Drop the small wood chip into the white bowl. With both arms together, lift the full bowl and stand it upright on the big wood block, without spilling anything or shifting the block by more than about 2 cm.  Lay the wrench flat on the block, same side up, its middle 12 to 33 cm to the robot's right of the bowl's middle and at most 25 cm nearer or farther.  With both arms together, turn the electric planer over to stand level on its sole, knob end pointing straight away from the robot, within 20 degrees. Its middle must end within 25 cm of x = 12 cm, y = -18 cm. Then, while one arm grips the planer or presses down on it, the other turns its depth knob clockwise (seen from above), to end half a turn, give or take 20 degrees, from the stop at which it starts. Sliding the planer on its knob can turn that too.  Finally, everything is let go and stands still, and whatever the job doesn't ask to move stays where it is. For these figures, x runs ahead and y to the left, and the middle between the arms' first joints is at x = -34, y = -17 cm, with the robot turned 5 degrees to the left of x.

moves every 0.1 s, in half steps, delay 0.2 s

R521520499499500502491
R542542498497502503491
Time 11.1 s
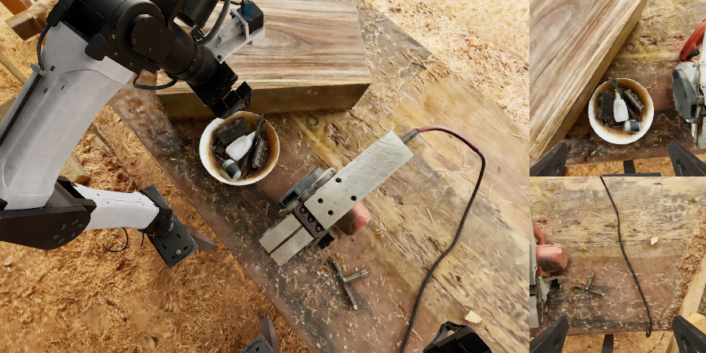C573 R573608220539586532563501422095 L486612326537589529562500421095

R560560499496502505495
R570566499496502505490
R573560502499500502490
R572554504500498500495
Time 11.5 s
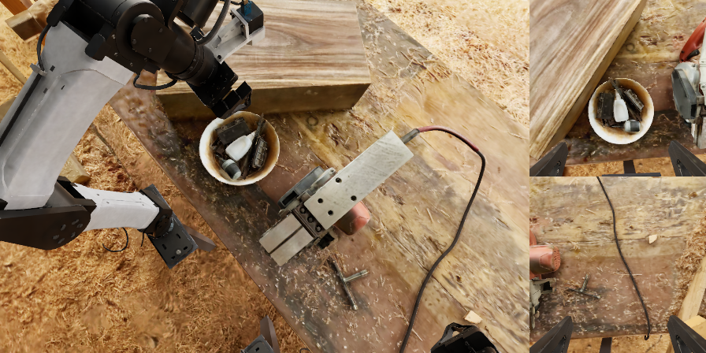C573 R577613220537588530562501421086 L486612326537589529562500421095

R572554504500498500491
R570558505502498501491
R569560504500498503495
R569560504500498503492
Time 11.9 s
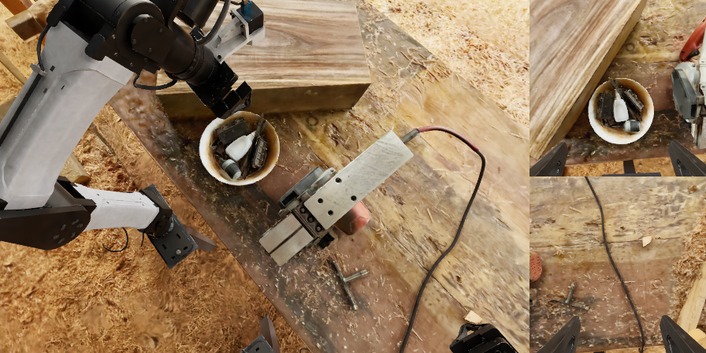C573 R589625219535590526560500420071 L486612326537589529562500421095

R569560504500498503492
R567560503
R567560503502500504495
R567560503502500504495
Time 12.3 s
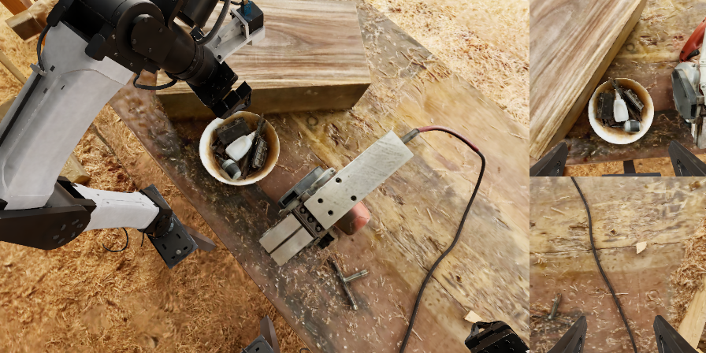C573 R600635219533591524560499420061 L486612326537589529562500421095

R567560503502500504500
R572552504502500501500
R576544505
R577542503503500497500
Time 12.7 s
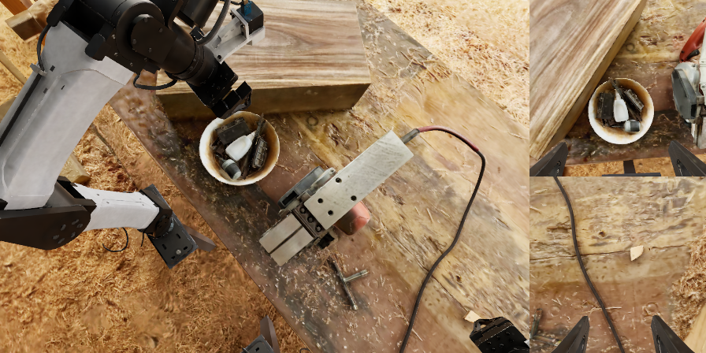C573 R608647218529593522559500419057 L486612326537589529562500421095

R567548503
R556550504501500498500
R543548504
R536532503
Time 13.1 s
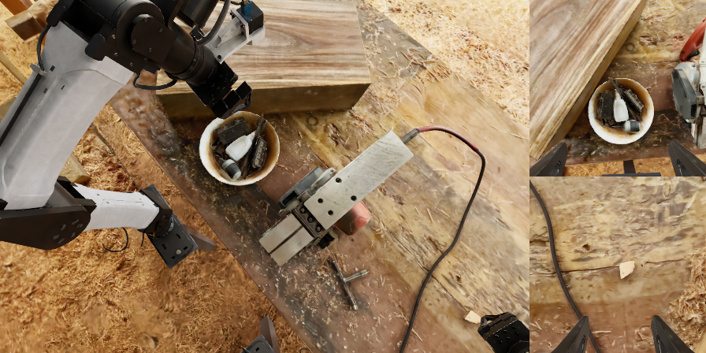C573 R619658218529594521558500418057 L486612326537589529562500421095

R529526503
R522524502
R516526500501498498500
R510530498
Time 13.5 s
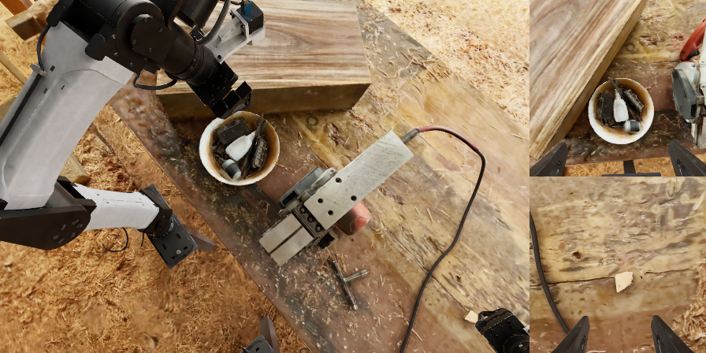C573 R624664219529593521558500418057 L486612326537589529562500421095

R503536497
R500538497499500507500
R498538496499500507500
R500536497501500506500
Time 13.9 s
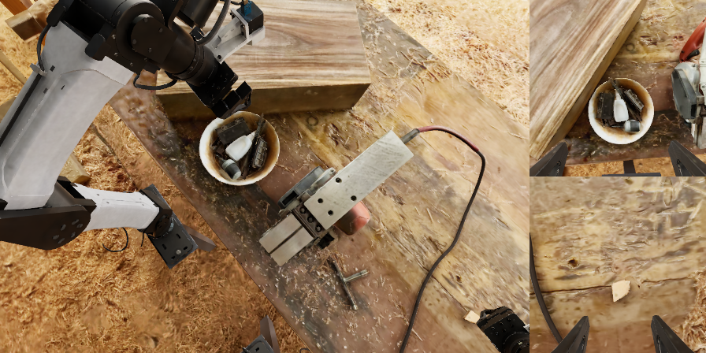C573 R626666220531593521558499419057 L486612326537589529562500421095

R498530496
R497524495
R495520496501500506500
R495520496501500506500
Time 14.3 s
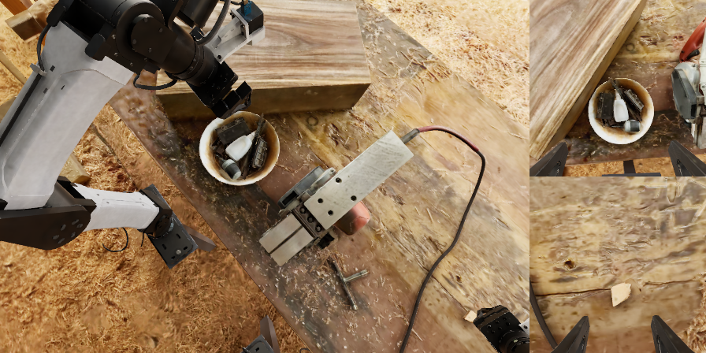C573 R626669220531593521558499419057 L486612326537589529562500421095

R494520495499500507500
R494520495499500507500
R492520494499500507500
R492518494499500507500
R494518495499500507500
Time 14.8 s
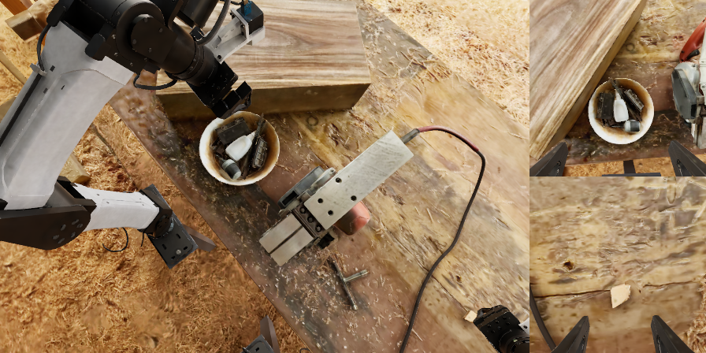C573 R627669220531593521558499419057 L486612326537589529562500421095

R494518495499500507500
R494518495499500507500
R494516495499500507500
R494516495501500506500
R494512495
R494508495
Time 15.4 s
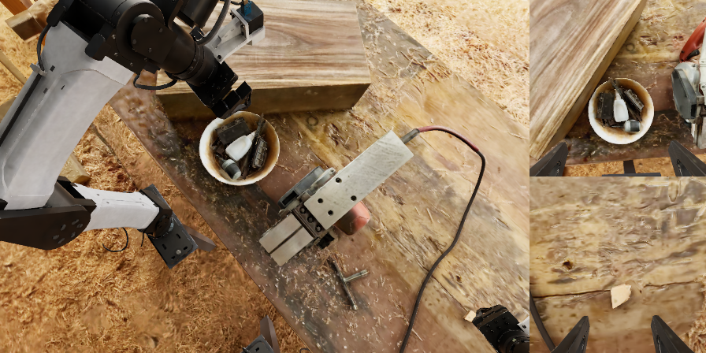C573 R627670220531593521558499419057 L486612326537589529562500421095

R494508495
R493508497
R493508497
R494508498
R494508498
R494506498
R494508498
R494508498
R493508499
R493508499
R496506499
R496506499
R496506499
R499524502
R505542504500498503500
R506556505502496504500
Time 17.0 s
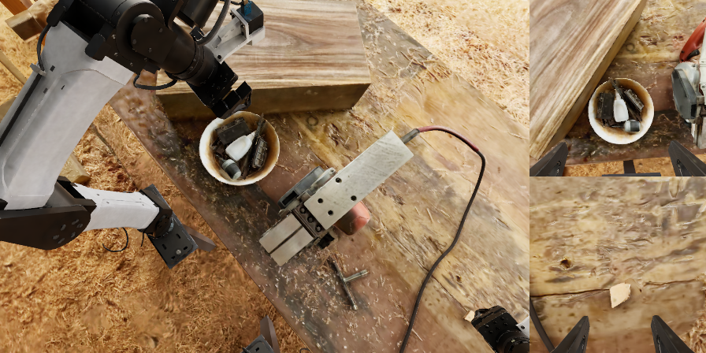C573 R626670219530593521558499419057 L486612326537589529562500421095

R506558505502496504500
R506548505
R506528505
R506522505503496500500
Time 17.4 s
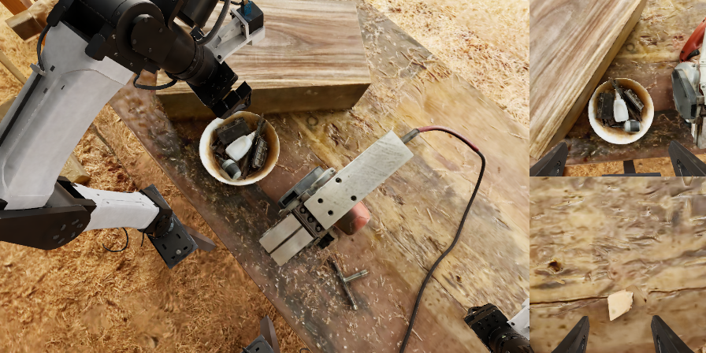C573 R627678220528594520559500419057 L486612326537589529562500421095

R503522505
R502526504
R499528504
R499528504
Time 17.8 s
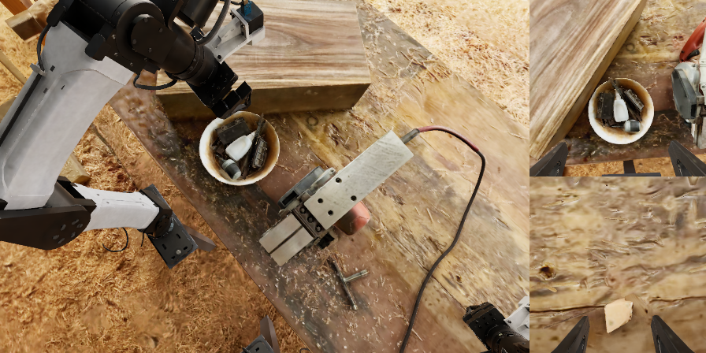C573 R628680220529593521559499420057 L486612326537589529562500421095

R499528504
R499522504
R497518503
R495512503
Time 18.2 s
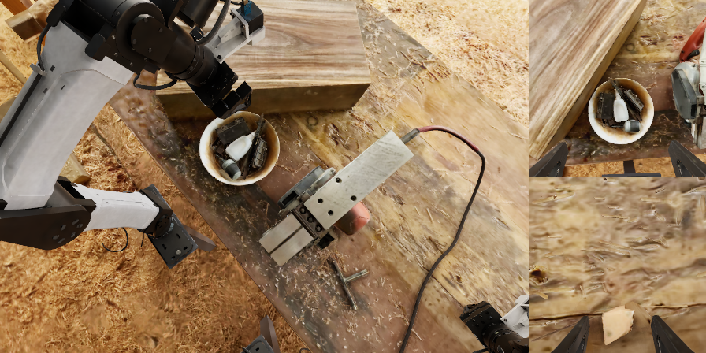C573 R629683220529593521560499420057 L486612326537589529562500421095

R495510503503496503495
R495510503503496503495
R495510503502498504492
R493510502502498504492
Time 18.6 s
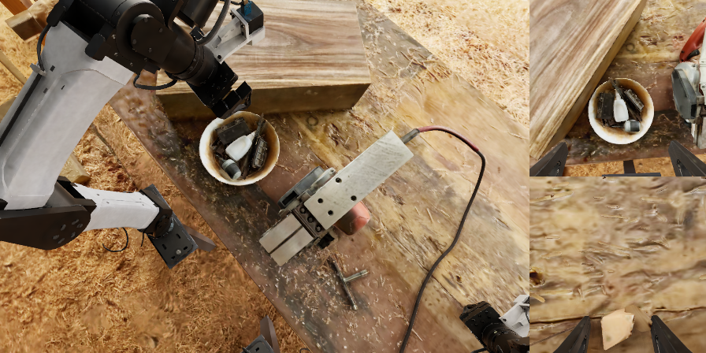C573 R629684220530593521560499420054 L486612326537589529562500421095

R493510502502498504492
R493510502502498504492
R493510502502498504492
R493510502502498504492
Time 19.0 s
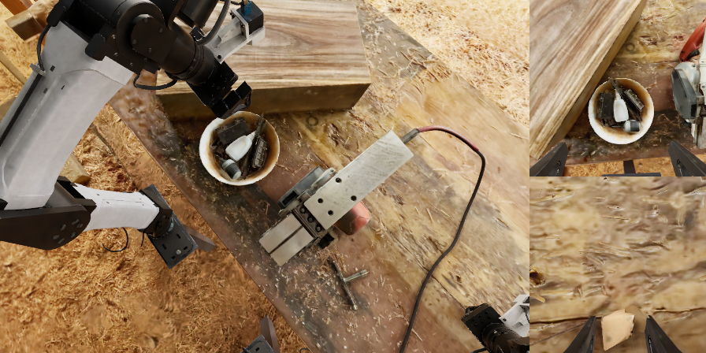C573 R629684220530593521560499420044 L486612326537589529562500421095

R493510502502498504492
R494508501502500504492
R496504499502500501492
R497502500502500501492
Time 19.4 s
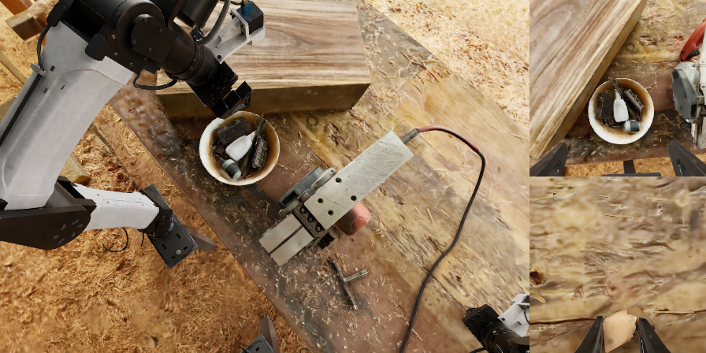C573 R629685221529593522561500421031 L486612326537589529562500421095

R497502500502500501495
R497502500499500502495
R497502500499500502506
hold
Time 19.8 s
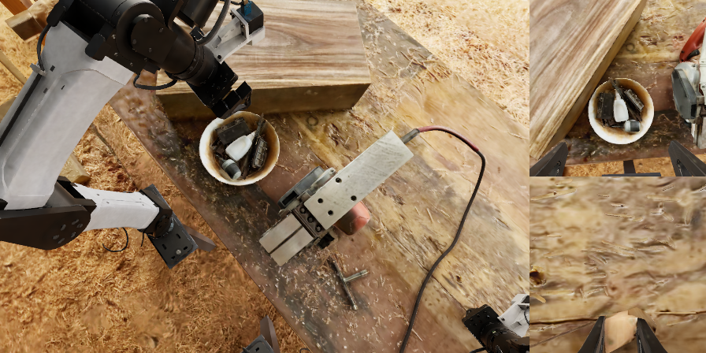C573 R629685221528593522561500421029 L486612326537589529562500421095

R496502499
R498502499
R497502500
R497502500
R498502499
R496502499
R497502500
hold
R497502500
R497502500
R497502500
R497502500
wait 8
R497472500 L488518496498490493489
R494442501500498500500 L478536492493482487489
R494424501 L472540490491476482494
R486404512503492493500 L475526493494472475488
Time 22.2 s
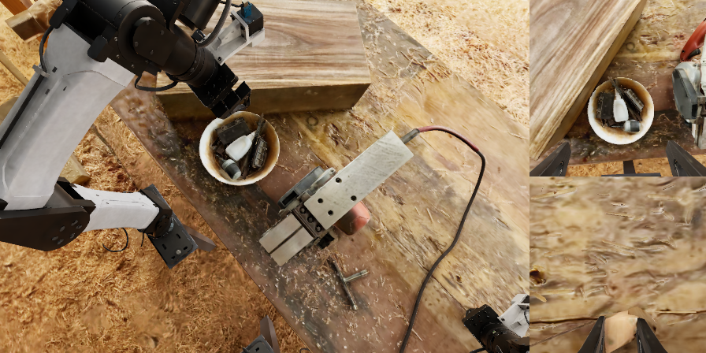C573 R628685220527594522561501421029 L486615326536589528563499422087

R474390523506484487500 L481522495497472472488
R462376531508478483500 L481528495495472471494
R471398530508480486500 L492514501498480478500
R456416536509476489500 L494512501498482478488
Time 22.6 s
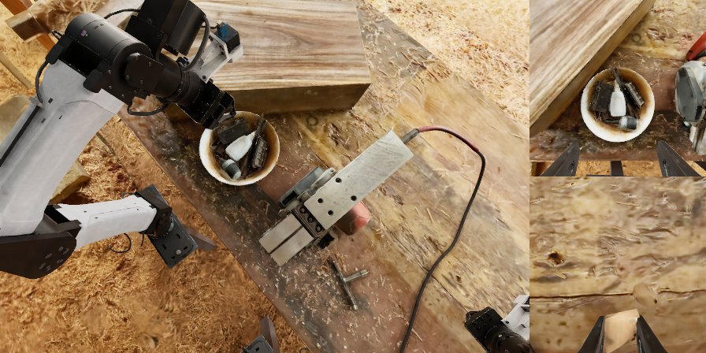C573 R625678220523595521563502422029 L479623323538588528572491432073

R444432537509472492500 L493514502498480478488
R429426543510468490500 L483528496494476475493
R445426540510472488500 L487518497496480479500
R448418543511472486500 L490516497498480478489
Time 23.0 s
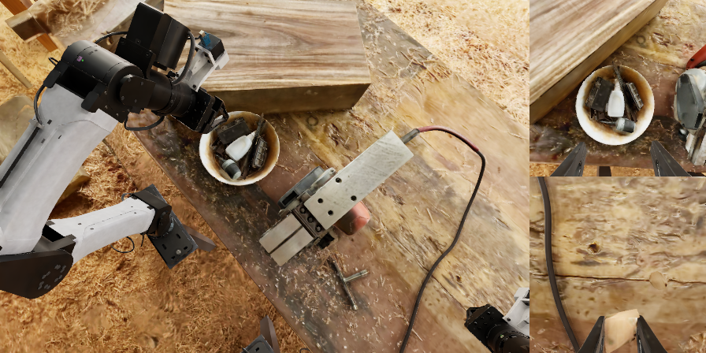C573 R618669224522594525571502429029 L476628322542586530579483441061

R445422543511470486500 L488518498496480476489
R432422546512468489500 L483528496494476475494
R443432539512472489500 L487518497496482479500
R442432541513472490500 L491516495498482478491
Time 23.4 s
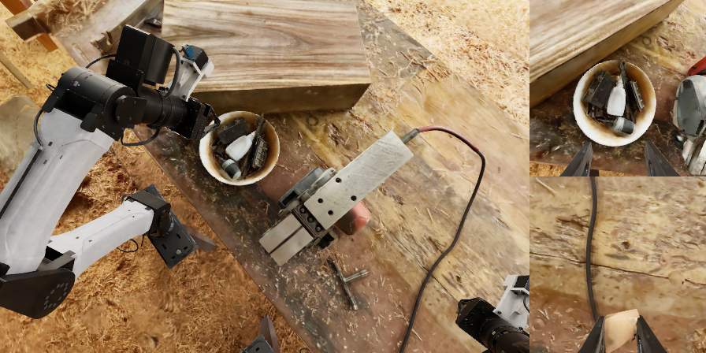C573 R611662229521593529578501438029 L473633321544584532583476449050

R436434541513470490500 L490520497498480478491
R423432548513466490500 L484530495494476475495
R438438542513470490500 L490520497496482479500
R437438544513470490500 L488518498496482479493
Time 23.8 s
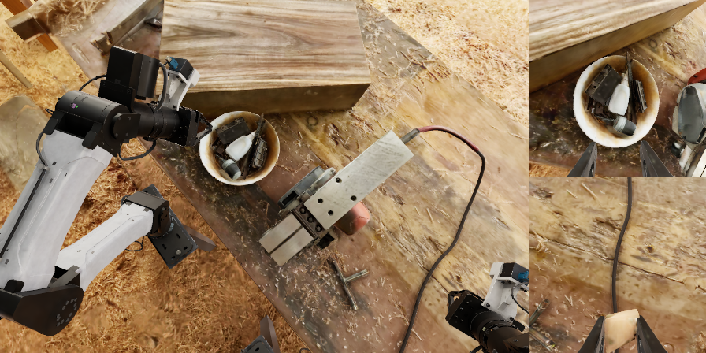C573 R602656234519592534586501449029 L469639320547581534586467460041

R434442544513468490500 L488520498498482478494
R423440551513464490500 L483530496496478476500
R435446543515470491500 L491520495496484479500
R437446544515472491500 L491518495498484478500
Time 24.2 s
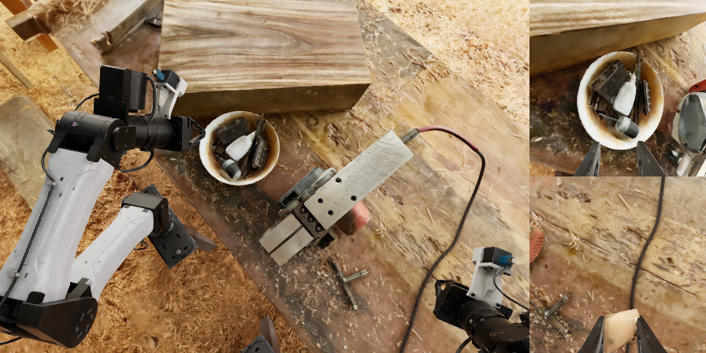C573 R592650241515591539593500464029 L465646318549578538587458474035

R432452546515470491500 L488518496498484478500
R422450553515466491500 L482532493494478475500
R436454541515472491500 L491520495498486480500
R439454541516472493500 L495524496498488480500
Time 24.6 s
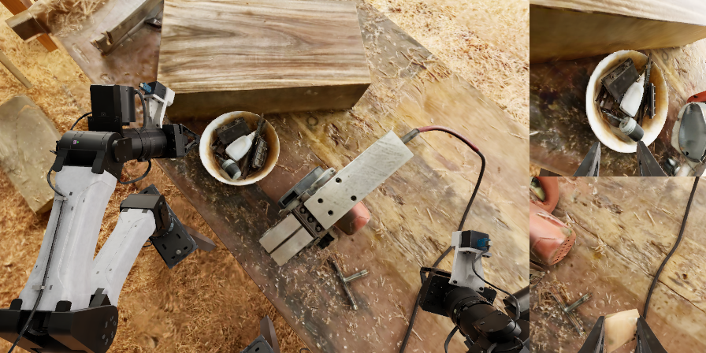C573 R582645248510590543598499478029 L461651317551575542586450486035

R437458544516470493500 L496530499499488479500
R423458554516466493500 L490544500498482478500
R414458562519460492500 L501550506499486482500
R416458563520460491500 L514548514504494485500
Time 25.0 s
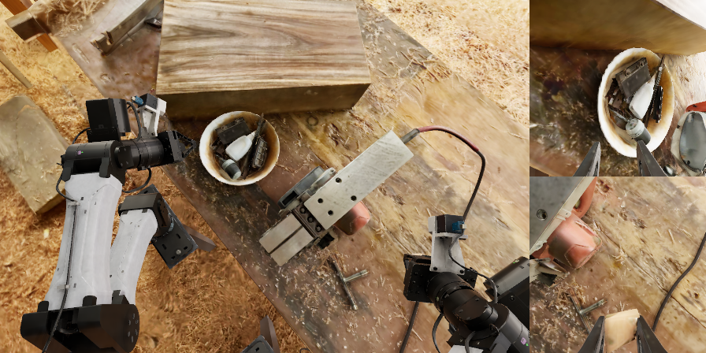C573 R574642254505589546600498492029 L458658316552573544582443498035

R421460560520462491500 L520546523507496488500
R423464564522464492500 L517524524509498492500
R426464566523464490500 L510500523509496495500
R429466569525464492500 L502486522511496496500
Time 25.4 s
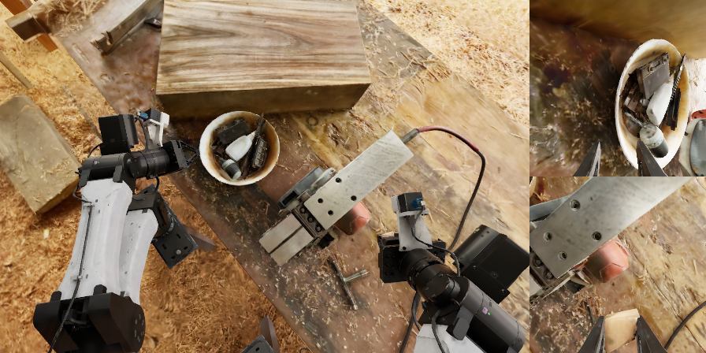C573 R561641264497587549599497512029 L459669315554572544579439504035

R431472573525462492500 L499488514507496498500
R431478576523462493500 L498492509
R433484580523462493500 L501494506
R457480560522474495500 L502494504
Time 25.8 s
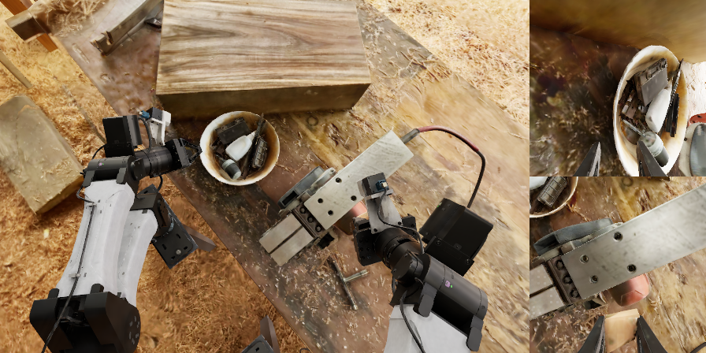C573 R549640273489585551595494530029 L460669318555570546578437503035

R459476564525474494500 L502494504
R456474570527472496500 L499496504
R444480583527466496500 L499496504
R452476569524472496500 L499496504
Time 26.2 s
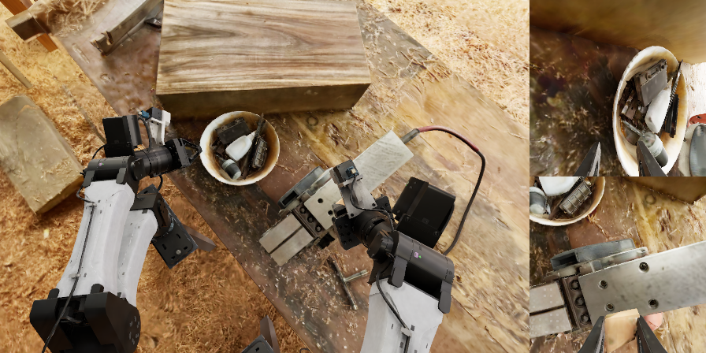C573 R541643280482584551590493543029 L460669318554570547578437503035

R454474571527472496500 L500496503
R456472575529470495500 L500496503
R448478587531466497500 L500496503
R453478575528470497500 L500496503
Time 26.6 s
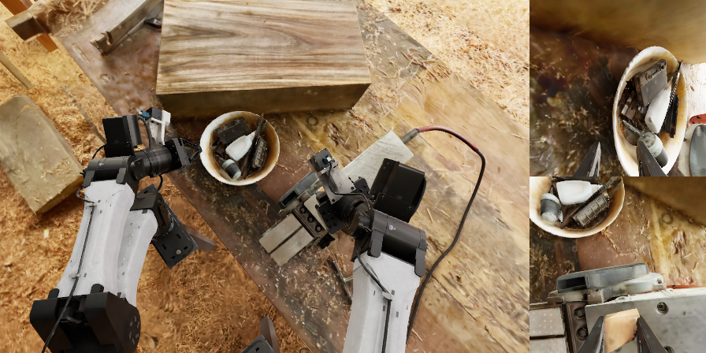C573 R533646288476583551583491554029 L460669318554570547578437503035

R452482572527472498500 L500496503
R451480576530470498500 L500496503
R446484587530466498500 L500496503
R454482573527472498500 L500496503
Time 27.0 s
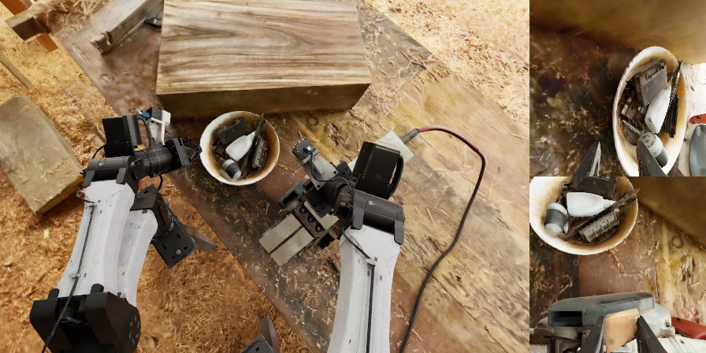C573 R527650297469581550575488565029 L460669318554570547578437503035

R452484572528472500500 L502496501
R451484574528470500500
R444488586530466501500
R451484571527472501500
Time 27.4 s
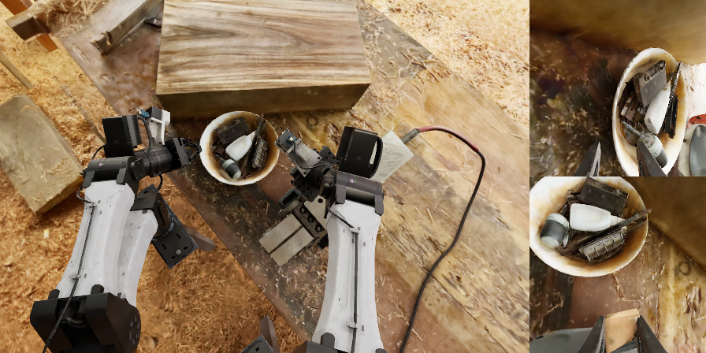C573 R520655306463579549566485573029 L460669318554569548578437502035

R452492566524474502500
R453492565524474502500
R452492572526474503500
R457492560523478503500
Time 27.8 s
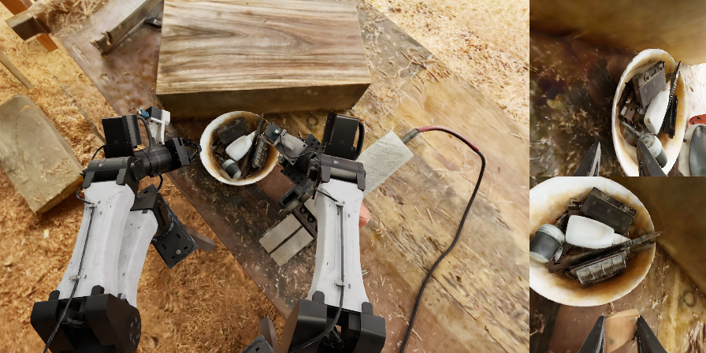C573 R514660315458577548556481580029 L460669318554569548578437502035

R464492545520482503500
R470486540520488503500
R476482540520490503500
R477482538517492504500
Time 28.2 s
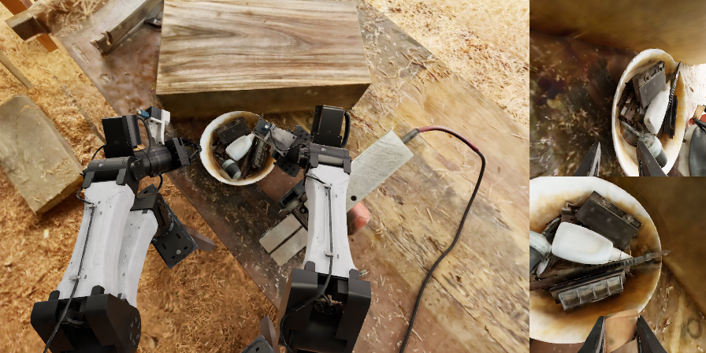C573 R509666321454576546549479584029 L460669318554569548578437502035

R477478535517492504500
R479476532517492504500
R481476531517492504500
R481476531517492504500
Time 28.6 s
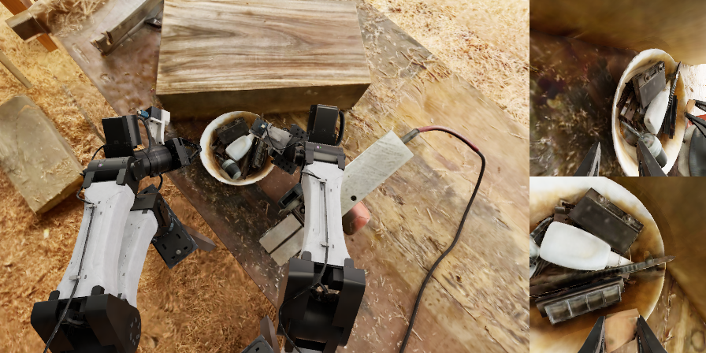C573 R507669324453575546548478585029 L460669318554569548578437503035

R481478531516492505500
R482476526515494504500
R484472523515494504500
R487468520515496504500
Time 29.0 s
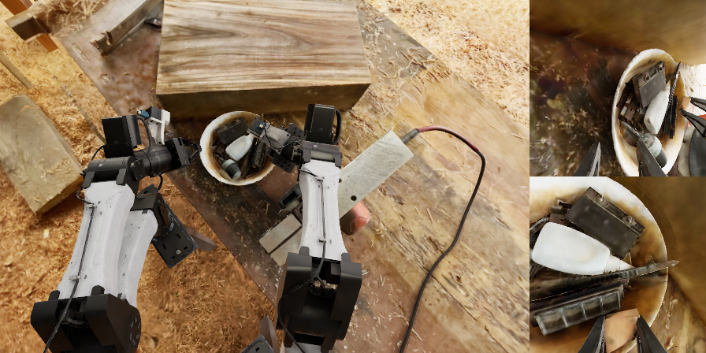C573 R506671325452575546547477585029 L460669318554569548578437503035

R488468521515496504500
R488468521515496504500
R489468520515496504500
R488468518515496504500
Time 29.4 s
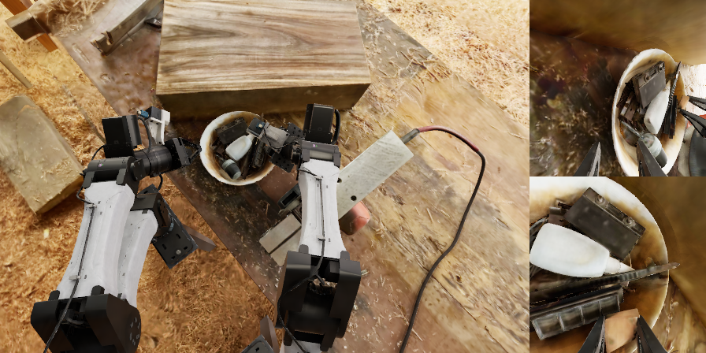C573 R506671326452575546547477585029 L460669318554569548578437503035

R488468518513496503500
R488470518513496503500
R488470518513496503500
R487470516513496503500
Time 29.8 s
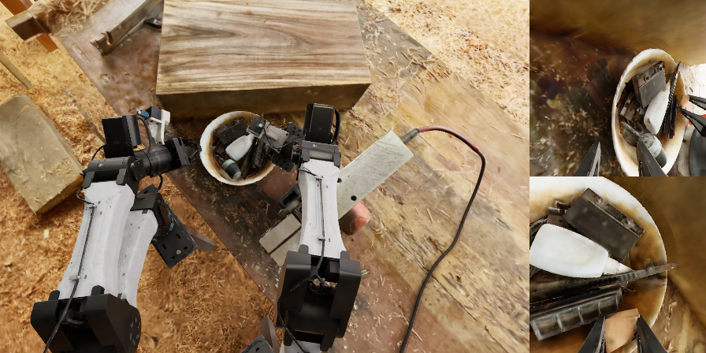C573 R506671326452574547547476585029 L460669318554569548578437502035

R489470517513496503500
R489470517513496503500
R489470517513496503500
R489470517513496503500
R487470516513496503500
R487472516512496504500
R490474512510496503500
R492476509507496503500
R494478508507498503500
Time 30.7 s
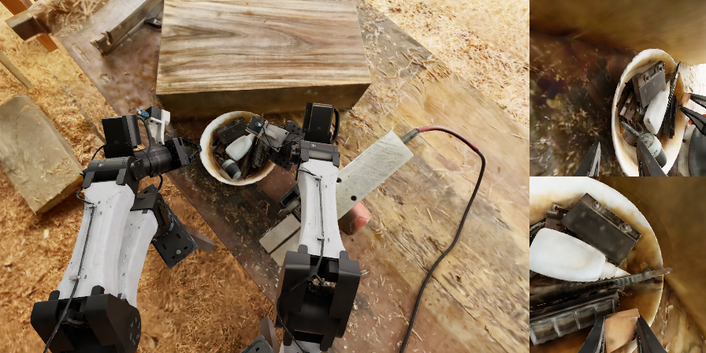C573 R505670327452573548546475585029 L460669318555569548578437502035

R494478508506498502500
R495480506506498502500
R495480506506498502500
R495480506506498502500
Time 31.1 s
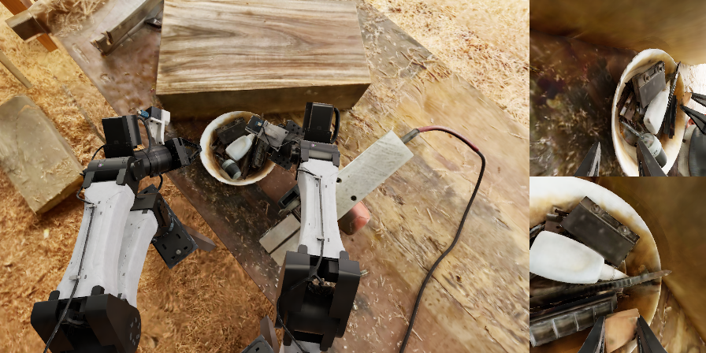C573 R505670327451573548546474585029 L460669318555569548578437502035

R495482506506498502500
R495480506506498502500
R495480506506498502517
R495480506506498502517
R495480506506498502510
R495480506506498502500
R495482506506498502500
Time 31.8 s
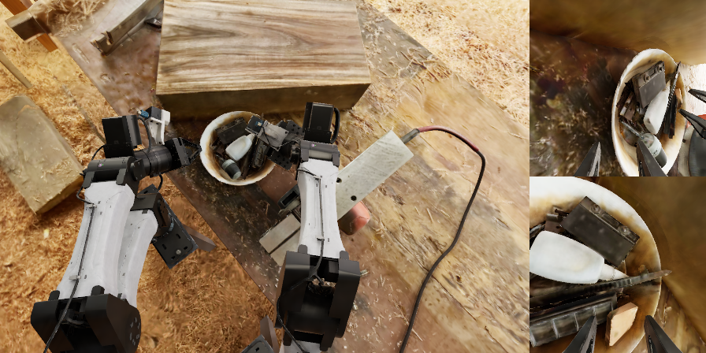C573 R505670327451573548546474585045 L460669318555569548578437502035

R496482505
R495464481508500491500
R492446455510500478500
R491440428513500464500
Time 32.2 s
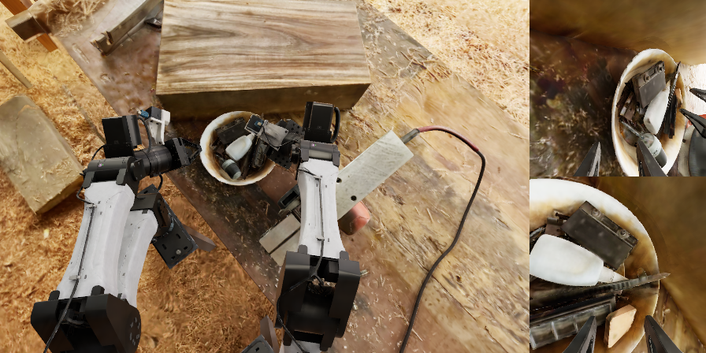C573 R505669328450572549546473585045 L460669318555569548578437502035

R494436421519502454500
R506452448518504461500
R513472449518506455495
R518486445516508451495
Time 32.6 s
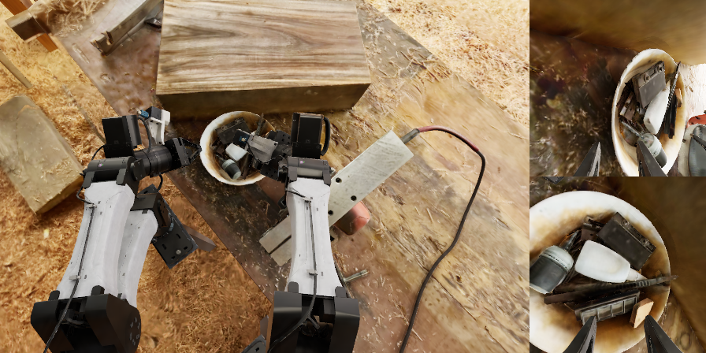C573 R500662317458575551539465585045 L460669318555569548578437502035

R516496429515510446494
R510482433521508442500
R513476449525508440500
R518480455525510440500
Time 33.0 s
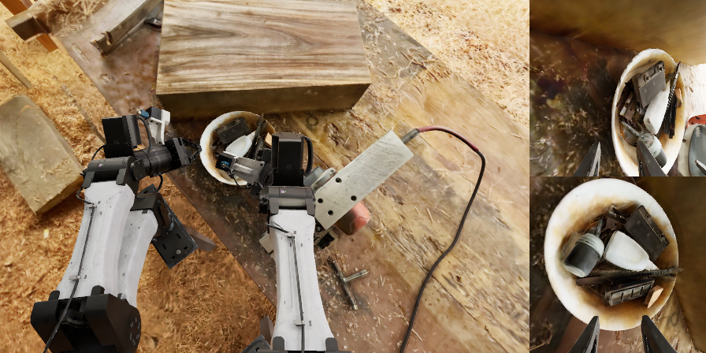C573 R499661307471579554532455583039 L460669318555569548578437502035

R520490462525512440500
R520496465523514439500
R520498472525514440495
R520496478525514440495
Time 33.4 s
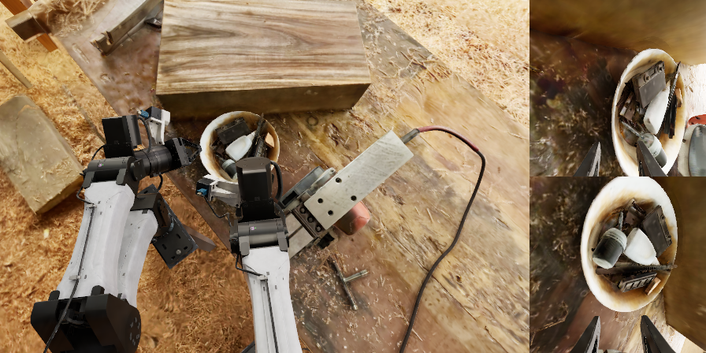C573 R495660297493578562515439578038 L460669318555569548578437502035

R521496486526514442500
R522496492528514440500
R520500501529516441500
R519508502529516441500
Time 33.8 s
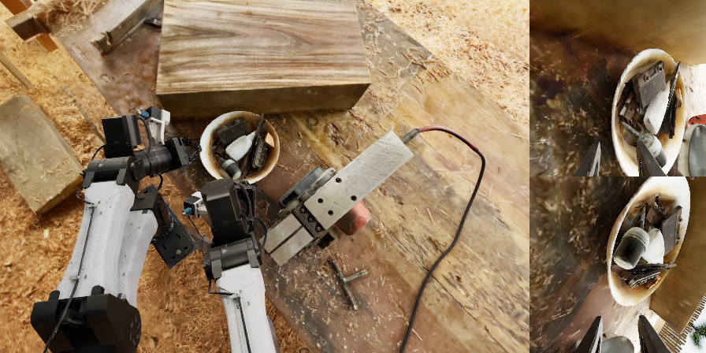C573 R491663293509574567499433574034 L460669318555569548578437502035

R527518508523516452500
R534520509517516463500
R537510512514514473500
R532504511513512480500
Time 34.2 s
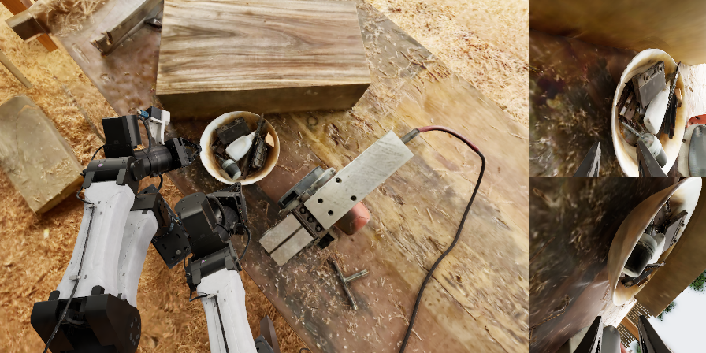C573 R488666292525562574482428567034 L460669318555569548578437502035

R531506507511512483500
R529512503508512483500
R530516501505512484500
R530516498504510485500
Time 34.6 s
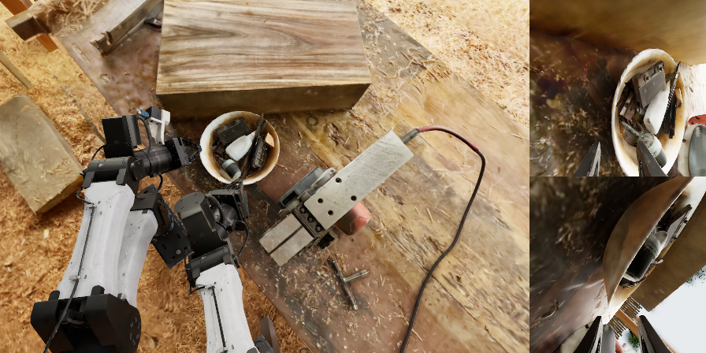C573 R490668296531556577477426563034 L460669318555569548578437502035

R527510496504510488500
R526504493504510488500
R528504491503510490500
R529506490503510490500
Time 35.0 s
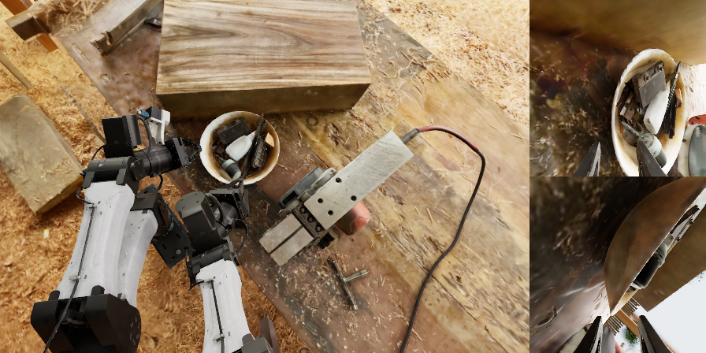C573 R490669297533554578475426562034 L460669318555569548578437502035

R527508488502510491500
R528508487500510490500
R527508488500510490500
R527508488500510490500
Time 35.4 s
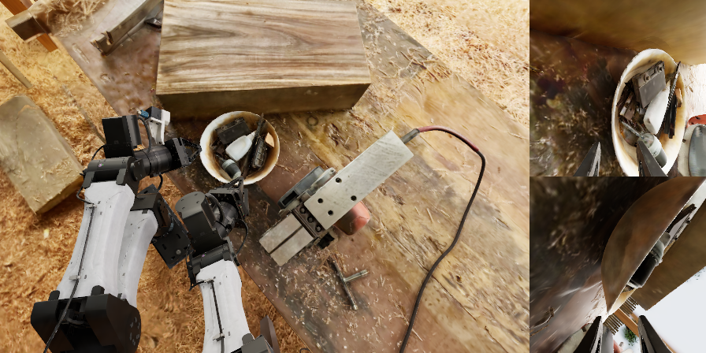C573 R490669297533553578475425561034 L460669318555569548578437502035

R527508488500510490500
R527508488500510490500
R527508488502512491500
R522508489501510493500
R516504493501506496500
R512500494
